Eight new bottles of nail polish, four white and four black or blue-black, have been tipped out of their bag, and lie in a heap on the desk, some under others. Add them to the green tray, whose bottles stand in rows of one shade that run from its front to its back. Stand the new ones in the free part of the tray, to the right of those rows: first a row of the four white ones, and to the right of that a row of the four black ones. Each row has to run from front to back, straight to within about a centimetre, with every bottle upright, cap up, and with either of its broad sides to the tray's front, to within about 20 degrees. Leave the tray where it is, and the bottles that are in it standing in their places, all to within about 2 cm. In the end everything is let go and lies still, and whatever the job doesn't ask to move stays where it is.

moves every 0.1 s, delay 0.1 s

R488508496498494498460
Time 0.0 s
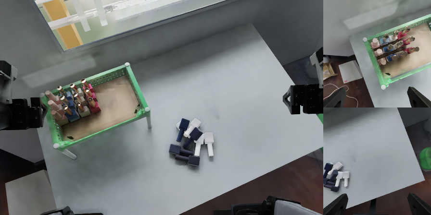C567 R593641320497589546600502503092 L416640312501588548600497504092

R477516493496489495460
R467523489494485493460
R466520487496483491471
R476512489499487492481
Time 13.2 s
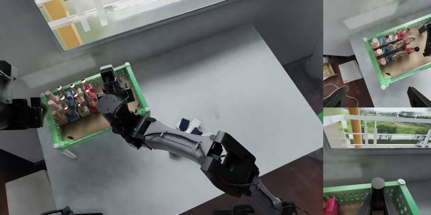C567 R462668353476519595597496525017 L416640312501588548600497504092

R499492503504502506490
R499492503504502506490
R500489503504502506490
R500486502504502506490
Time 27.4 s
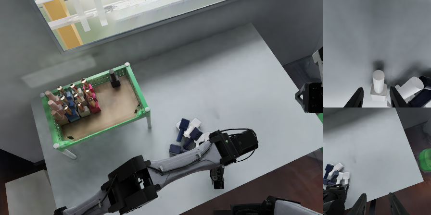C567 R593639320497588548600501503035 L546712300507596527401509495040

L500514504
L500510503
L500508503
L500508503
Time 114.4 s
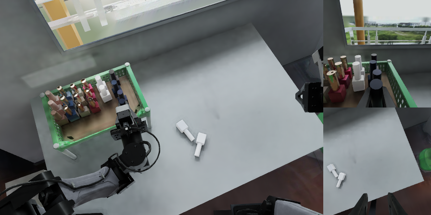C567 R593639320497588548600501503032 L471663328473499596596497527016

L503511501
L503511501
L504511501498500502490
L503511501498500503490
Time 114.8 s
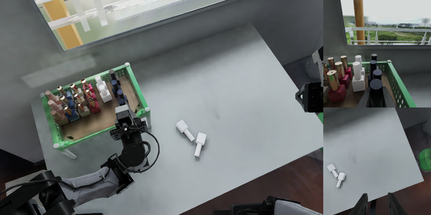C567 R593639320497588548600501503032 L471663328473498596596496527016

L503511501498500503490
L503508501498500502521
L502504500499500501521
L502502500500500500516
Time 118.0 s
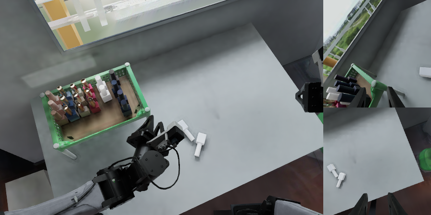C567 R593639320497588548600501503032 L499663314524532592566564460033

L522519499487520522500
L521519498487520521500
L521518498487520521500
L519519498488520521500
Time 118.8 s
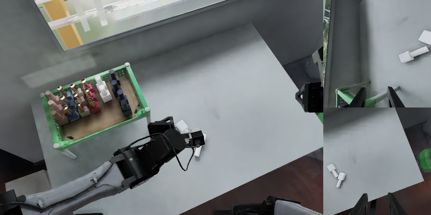C567 R593639320497588548600501503032 L511674315532561573518571432033

L515520496487520520500
L514521495486520521500
L512521495486520521500
L511521494486520521500
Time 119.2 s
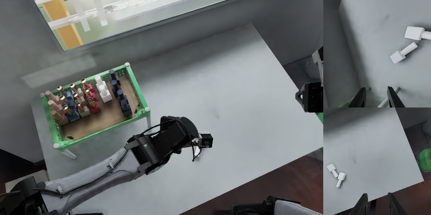C567 R593639320497588548600501503032 L517680316530573561492566425033

L509522493486520521500
L508523493485520521500
L507523493485520521500
L505523492485520522500
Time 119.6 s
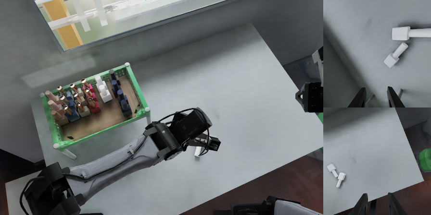C567 R593639320497588548600501503032 L524686316524585548464553423033

L503524491485520522500
L502524489484520522500
L500524488484519522500
L496519487486515517500
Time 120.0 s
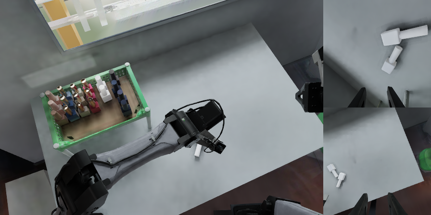C567 R593639320497588548600501503032 L528691317516591539444541427033

L493517485487513516500
L491515484488512515500
L495514486488511513500
L495515486488511513500
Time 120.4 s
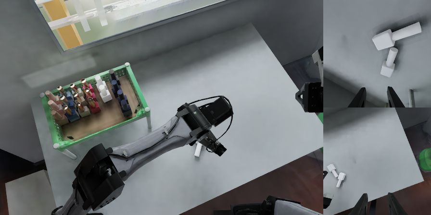C567 R593639320497588548600501503032 L530695317508594532432529433033

L494515485488510513500
L494514485489510512500
L492514484489510512500
L491512485489507511500
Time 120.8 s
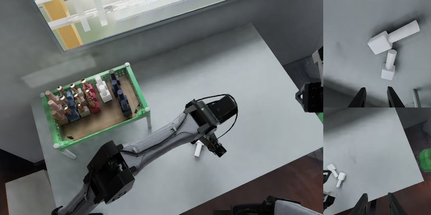C567 R593639320497588548600501503032 L531698317503596528425521438033

L491509485490505508500
L490507485491503506500
L490506484492502506500
L491506485492502505500
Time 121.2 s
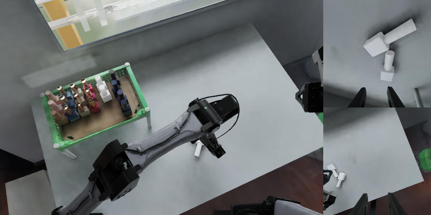C567 R593639320497588548600501503032 L531699317500596526422516440033

L491505486492502505500
L493505487493502504500
L495504491495501503500
L496503494497500502500
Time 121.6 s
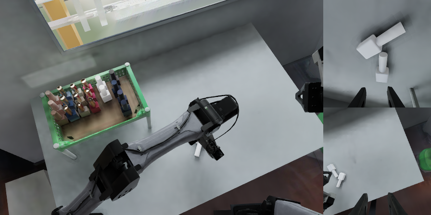C567 R593639320497588548600501503032 L529700315497598522420511441033

L498501497
hold
hold
hold
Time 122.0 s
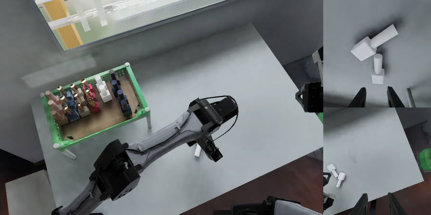C567 R593639320497588548600501503032 L528701313496598519420508441033

hold
L499512505501500500506
L497521508501500500506
L496528510
L497529510
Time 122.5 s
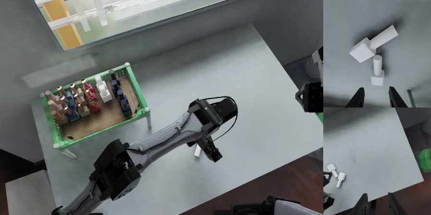C567 R593639320497588548600501503032 L527703313495598519420507441038

L500525510
L501522511502499497500
L500519511502499498500
L499517511
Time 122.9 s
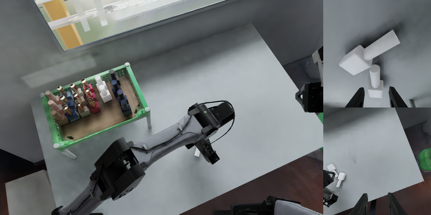C567 R593639320497588548600501503032 L528710313495598519419507442038

L498514510
L497514509
L496514509
L496516509
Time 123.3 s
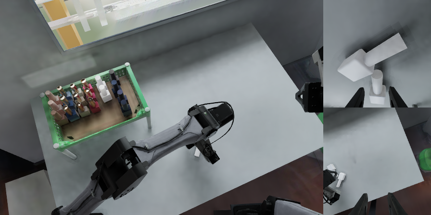C567 R593639320497588548600501503032 L528712314496598519419508442038

L495515509
L496512509
L496509508
L496508508
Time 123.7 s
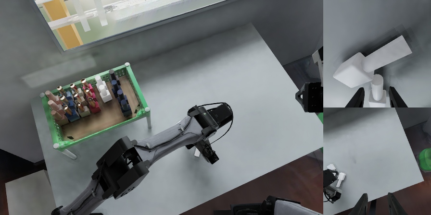C567 R593639320498588548600501503032 L528714314496598519419508442038

L495507507
L495508507
L496506506
L499502505501499499469
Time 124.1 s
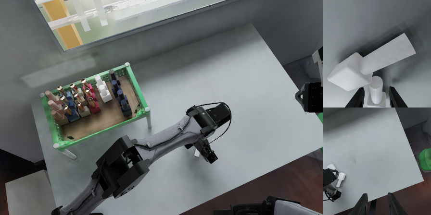C567 R593639320498588548600501503032 L527716315495598519420508441038

L500500502501500499469
L500501500500500500484
L499500499500500500491
L499500499500500500491
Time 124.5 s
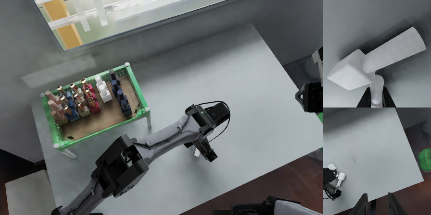C567 R593639320498588548600501503032 L527716316496598520420509441017

L499500499500500500491
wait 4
L499481499
L498462499
L495448493502495496490
L493437488505491492490
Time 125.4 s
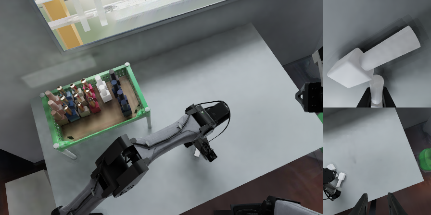C567 R593639320498588548600501503032 L527714316496598520420509441017

L488436483507485488490
L489436482510481484490
L492442486512478480490
L497449487513477479490
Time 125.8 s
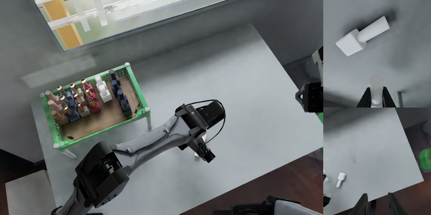C567 R593639320498588548600501503032 L521702312500597522428515432017

L499452489513477478490
L500452492515476477490
L498451494515475477490
L496450495516475476490
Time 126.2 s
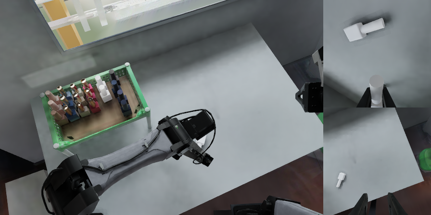C567 R593639320498588548600501503032 L516694305508595529446529421017

L495450497516475476490
L493451497516475476490
L492452500516475475490
L490453501516475475490
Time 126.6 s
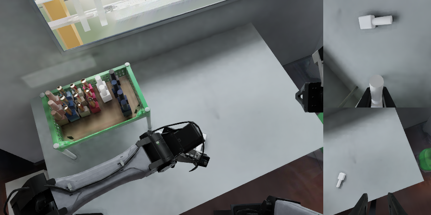C567 R593639320498588548600501503032 L511687302515590541469543415016

L488453503516475475490
L487452504517475474490
L486452505517475474490
L484452506517475474490
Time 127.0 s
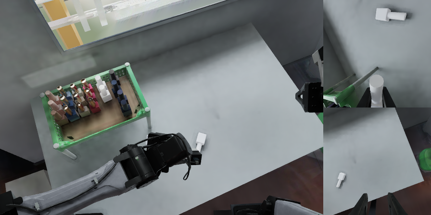C567 R593639320498588548600501503032 L504680300519583552494554416016

L483452508517475473490
L481453509517475473490
L480454510517475473490
L479453511518475473490
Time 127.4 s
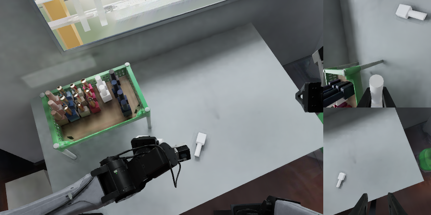C567 R593639320498588548600501503032 L496674300520574564520561423016

L478454512518476473490
L477454512518476473490
L475454513518475473490
L474455514519475472490
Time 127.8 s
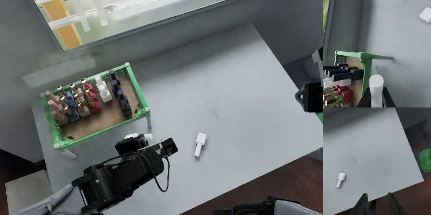C567 R593639320498588548600501503032 L487667302517562576547563438016

L473456514519474472490
L472457514519475472490
L472456515519475472490
L470457516519474472490
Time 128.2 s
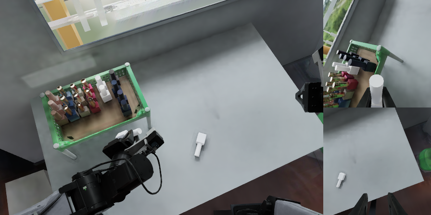C567 R593639320498588548600501503032 L481663304512553584564560453016

L469459516519474471490
L469461516519474471490
L470463517519474471490
L471464518520474471490
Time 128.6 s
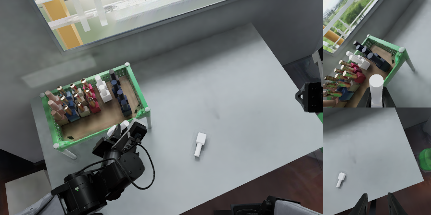C567 R593639320498588548600501503032 L472659309501541591583550476016

L473467519520475472490
L473470520520475472490
L477474524520475472490
L480478527520475472490
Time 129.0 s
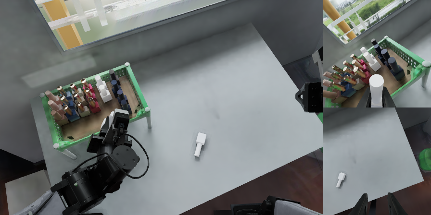C567 R593639320498588548600501503032 L465657314490533594593538497016

L484484531520477473490
L487486533521478473490
L490488535521480474490
L493488533520483476490
